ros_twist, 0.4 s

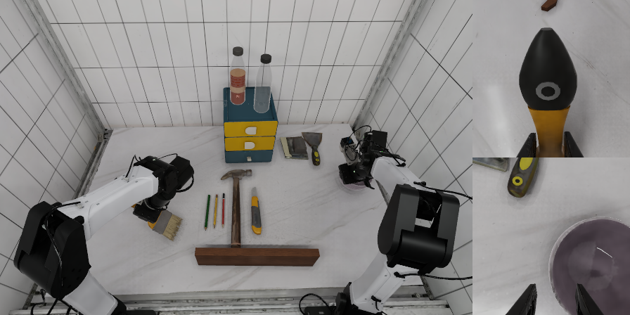R 422 -412 90, 49 -5 -87, 15 -98 14, 36. L 281 254 121, 17 52 -84, 96 -28 2, 22. Camera -93 -14 805, 64 -1 -77, -2 -100 0

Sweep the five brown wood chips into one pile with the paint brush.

right_twist: {linear: {x: 0.000, y: 0.000, z: 0.000}, angular: {x: 0.00, y: 0.00, z: 0.00}}
right_gripper: {position: 0.036}
left_twist: {linear: {x: 0.001, y: -0.001, z: 0.000}, angular: {x: 0.00, y: -0.01, z: 0.00}}
left_gripper: {position: 0.000}
